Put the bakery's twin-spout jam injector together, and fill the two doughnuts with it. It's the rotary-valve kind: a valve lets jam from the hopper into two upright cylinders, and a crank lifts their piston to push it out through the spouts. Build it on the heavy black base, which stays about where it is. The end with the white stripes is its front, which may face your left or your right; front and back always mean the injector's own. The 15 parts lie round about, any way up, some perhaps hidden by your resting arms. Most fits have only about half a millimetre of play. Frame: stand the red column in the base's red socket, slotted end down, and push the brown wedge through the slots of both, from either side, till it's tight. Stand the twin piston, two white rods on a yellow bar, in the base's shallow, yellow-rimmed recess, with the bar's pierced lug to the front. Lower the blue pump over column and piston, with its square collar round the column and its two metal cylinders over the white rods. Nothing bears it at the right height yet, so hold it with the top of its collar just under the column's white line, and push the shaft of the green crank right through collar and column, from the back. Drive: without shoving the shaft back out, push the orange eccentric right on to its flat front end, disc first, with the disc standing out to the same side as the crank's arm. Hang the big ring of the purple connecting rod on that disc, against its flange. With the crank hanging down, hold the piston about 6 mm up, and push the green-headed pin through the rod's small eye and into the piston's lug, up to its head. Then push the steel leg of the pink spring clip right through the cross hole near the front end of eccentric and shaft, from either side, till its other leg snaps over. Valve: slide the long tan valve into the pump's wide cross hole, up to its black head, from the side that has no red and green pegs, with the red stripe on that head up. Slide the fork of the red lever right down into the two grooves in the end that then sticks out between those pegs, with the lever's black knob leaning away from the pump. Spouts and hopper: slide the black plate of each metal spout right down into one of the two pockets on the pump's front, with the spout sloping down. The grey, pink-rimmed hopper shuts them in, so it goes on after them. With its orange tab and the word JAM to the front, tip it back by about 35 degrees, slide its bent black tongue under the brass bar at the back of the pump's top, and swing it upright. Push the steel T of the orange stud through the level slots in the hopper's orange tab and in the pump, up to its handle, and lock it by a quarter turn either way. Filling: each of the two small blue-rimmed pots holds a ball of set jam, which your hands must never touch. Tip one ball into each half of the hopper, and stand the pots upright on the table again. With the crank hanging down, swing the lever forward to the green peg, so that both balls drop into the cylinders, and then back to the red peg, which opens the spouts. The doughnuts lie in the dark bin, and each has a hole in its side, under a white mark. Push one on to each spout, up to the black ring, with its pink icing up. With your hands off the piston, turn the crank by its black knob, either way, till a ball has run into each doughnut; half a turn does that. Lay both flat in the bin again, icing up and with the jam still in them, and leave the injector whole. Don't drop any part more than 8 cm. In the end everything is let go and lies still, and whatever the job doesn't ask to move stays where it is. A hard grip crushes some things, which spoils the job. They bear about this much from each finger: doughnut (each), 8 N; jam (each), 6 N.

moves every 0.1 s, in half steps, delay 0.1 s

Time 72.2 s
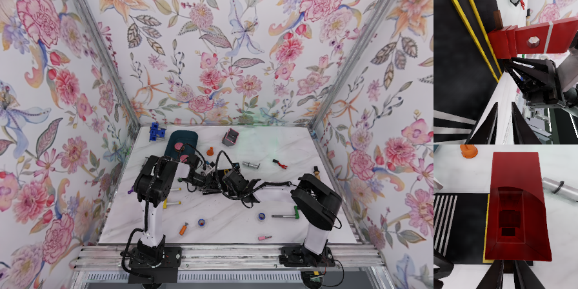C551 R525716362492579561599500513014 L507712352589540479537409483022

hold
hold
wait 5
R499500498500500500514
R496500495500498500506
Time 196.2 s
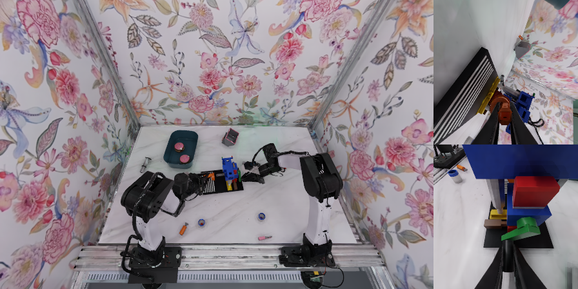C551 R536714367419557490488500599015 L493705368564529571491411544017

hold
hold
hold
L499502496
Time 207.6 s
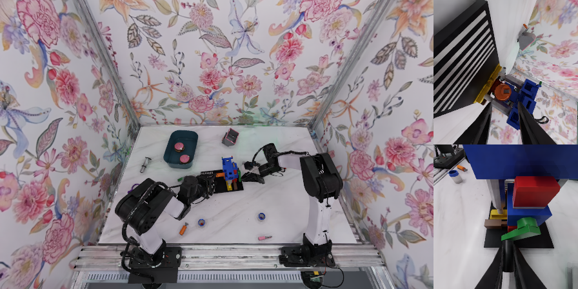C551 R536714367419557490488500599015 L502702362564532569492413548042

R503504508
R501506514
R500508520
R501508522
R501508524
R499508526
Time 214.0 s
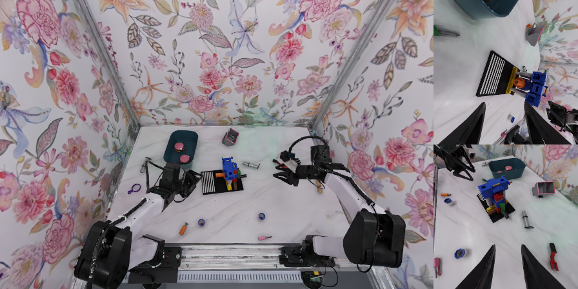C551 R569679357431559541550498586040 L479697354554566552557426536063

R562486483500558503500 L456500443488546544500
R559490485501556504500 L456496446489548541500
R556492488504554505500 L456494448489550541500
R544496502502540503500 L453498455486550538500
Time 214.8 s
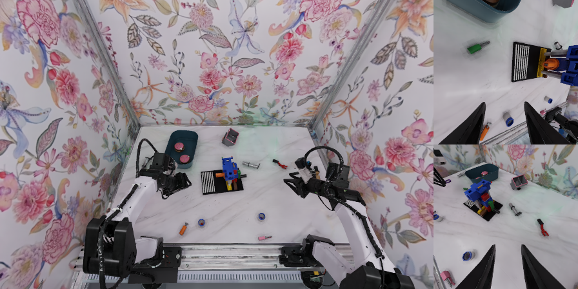C551 R577676350444556561575502566040 L463697348541588525589456510063

R521498521504510495500 L439500479485554534500
R516500518502508496500 L435500484485554534500
R513498513502506496500 L434502490484556532500
R506496508 L430504493483556531500
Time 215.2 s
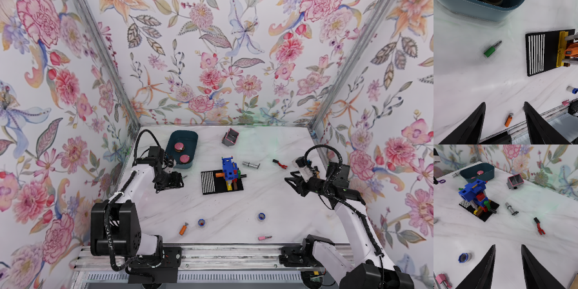C551 R579677352448557563577501563040 L453698349530594513595471491063

R504496505 L425506497483556531500
R501496502 L419508499482554529500
L414506500482554529500
L440500493484542522500
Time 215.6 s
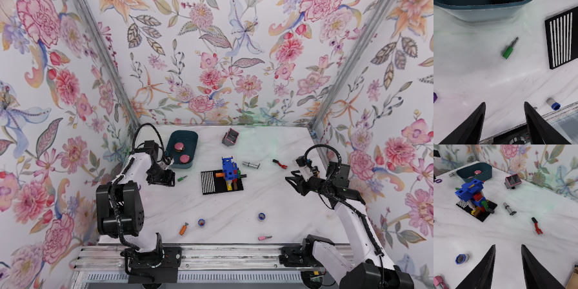C551 R580677352449557564578500563040 L441701354518598503594483471063

L438502492485540519500
L435502494483542521500
L439502496483536518500
L430504498482536519500
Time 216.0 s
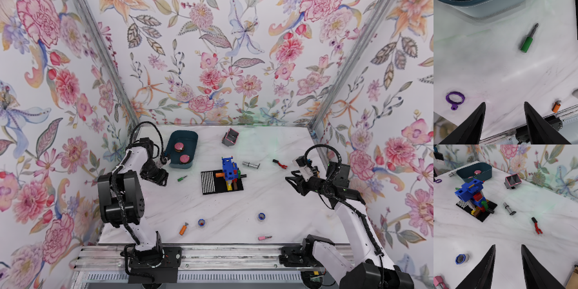C551 R580677352449557564578500563040 L430703357507600497589492456063

L426504496482536519500
L430502498482534516500
L426504496481534517500
L430502493481532517500
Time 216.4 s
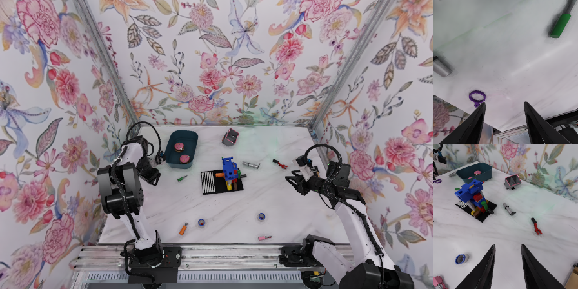C551 R580676352449557564578499563040 L419706360497600492583497444063

L434500493481530517500
L444498490483526513500
L454494490484522512500
L463492491486518508500
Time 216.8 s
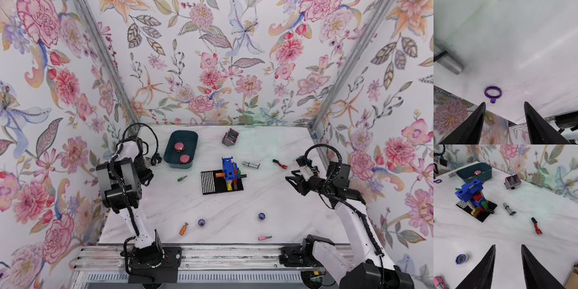C551 R580676352449557564578500563040 L409708361488599487576501435063

L468492491488516507500
L476492491489512506500
L480494490488510504500
L481492492488510504500
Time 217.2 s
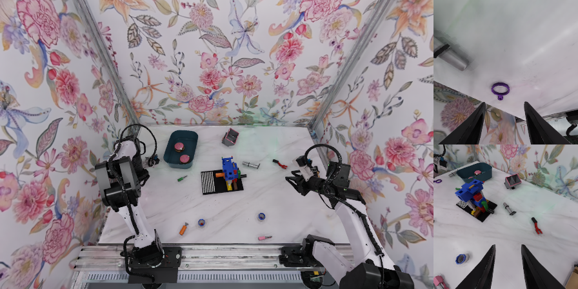C551 R580676352449557564578500563040 L405708361484598486572502431063

L482492493490508503500
L483492491490508503500
L489492488491506502500
L493492490491504502500
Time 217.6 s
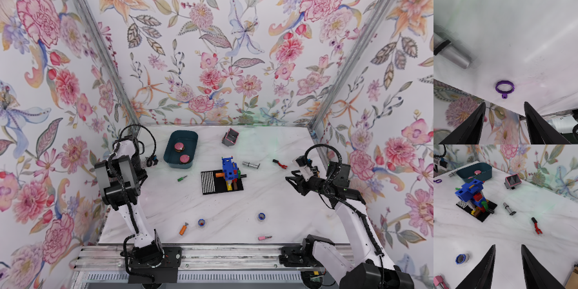C551 R580676352449557564578500563040 L402708362481597485570502429063

L498492491493504500500
L500490490492502499500
L503490490492502499500
L503490490493502498500
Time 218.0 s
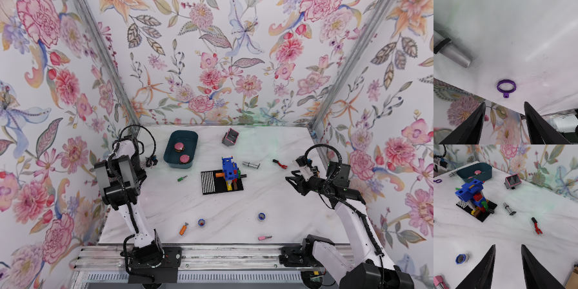C551 R580676352449557564578500563040 L401708362480597485569503428063

L503492488493502498500
L505496484493502498500
L504496489494500499500
L502498493
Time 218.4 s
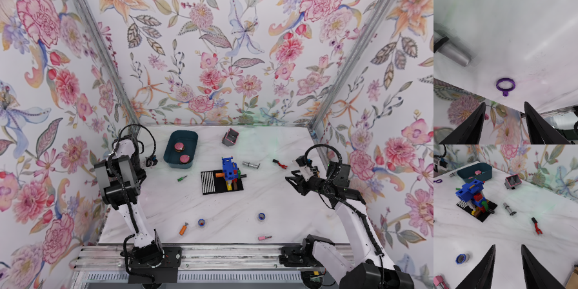C551 R580676352449557564578500563040 L402708361481597483569500427063

hold
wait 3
L494520499
L490538497500502500500
L490540497
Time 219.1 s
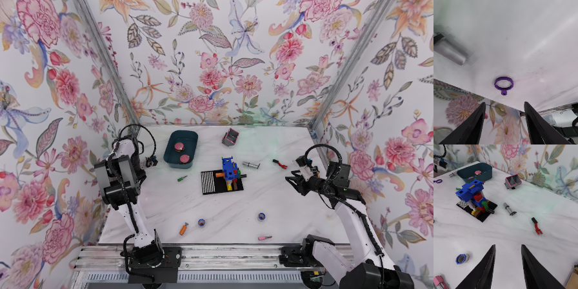C551 R580676352449557564578500563040 L401708361481596482569500428063

L490548493
L489546496
L490542497
L490540497
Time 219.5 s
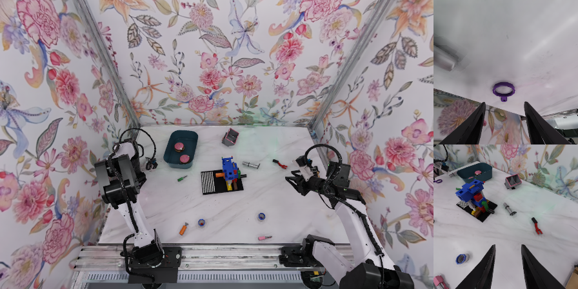C551 R580676352449557564578500563040 L400714359481596481569499427063

L492532499
L493530498
L495530496
L495532494
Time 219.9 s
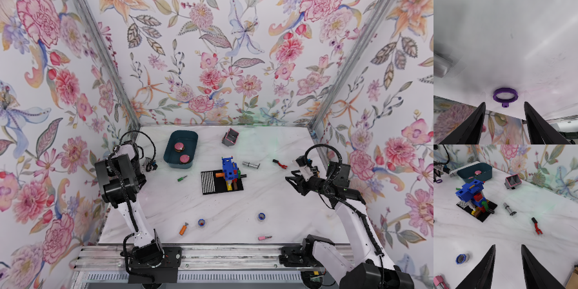C551 R580676352449557564578500563040 L399716360481596482569500427063

L495532494
L495526494
L496520495
L499516496
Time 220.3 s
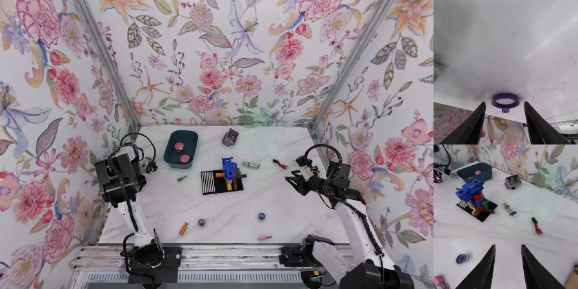C551 R580676352449557564578500563040 L399719359481596482569500427063

L499514496
L501514494
L499512496
L499508496
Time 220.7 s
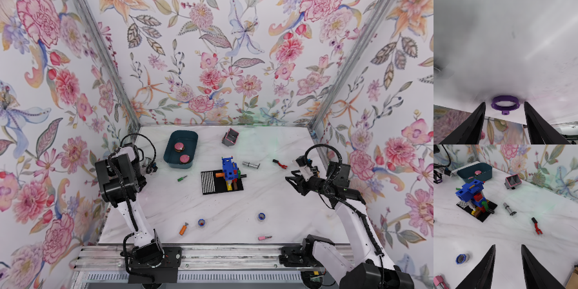C551 R580676352449557564578500563040 L399720359481596482568500427063

hold
hold
hold
L503500500500500500460
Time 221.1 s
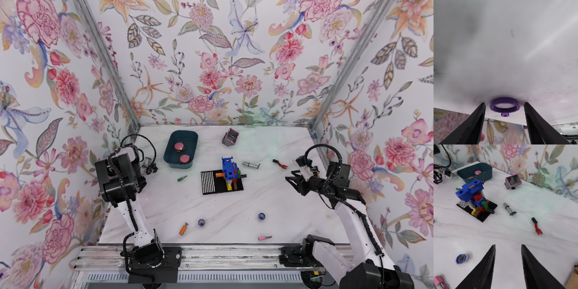C551 R580676352449557564578500563040 L399720359481596482568500427063

L504500502500502500460
L504488502500502500460
L505474504502500499460
L508454504502500499460
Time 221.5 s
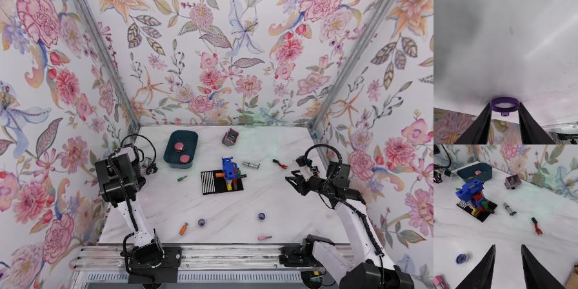C551 R580676352449557564578500563040 L399720358480596481568500427042

L510434507502500499460
L509436508
L506444511
L506456505
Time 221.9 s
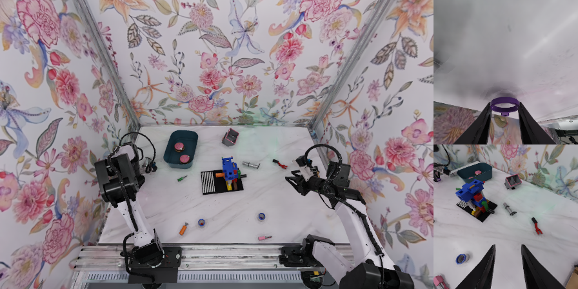C551 R580676352449557564578500563040 L399717358481596480568498427042

L506462505
L504462509507500502490
L503462510507500502490
L503466510507500502490
